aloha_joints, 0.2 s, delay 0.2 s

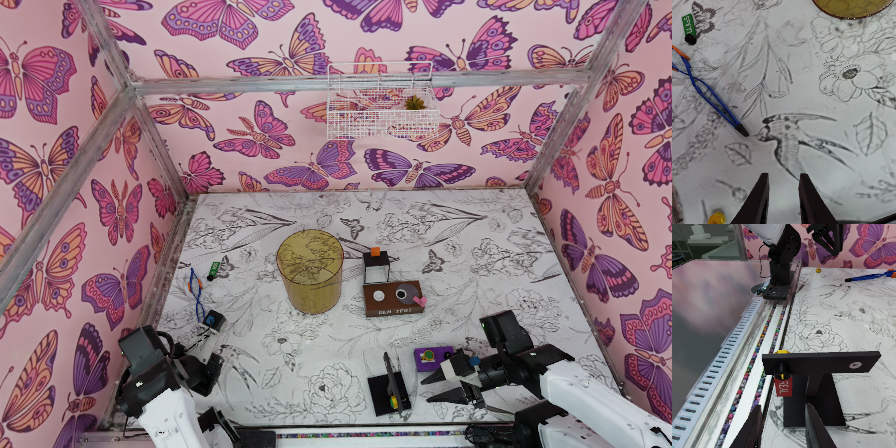R joints 17 54 15 -30 -70 -66, 85 -110 118, -17 93 -32, 99 17 -2, 29. L joints 39 37 30 -60 25 60, 160 339 114, 55 -12 -83, -41 -90 -14, 22. Camera -117 66 887, 64 0 -77, -2 -100 -2
[0.680, 0.647, 0.520, -1.045, 0.445, 1.049, 0.24, 0.301, 0.938, 0.269, -0.531, -1.216, -1.158, 0.31]

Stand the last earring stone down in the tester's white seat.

[1.001, 0.858, 0.582, -1.049, 0.501, 1.292, 0.24, 0.301, 0.938, 0.269, -0.531, -1.216, -1.158, 0.32]
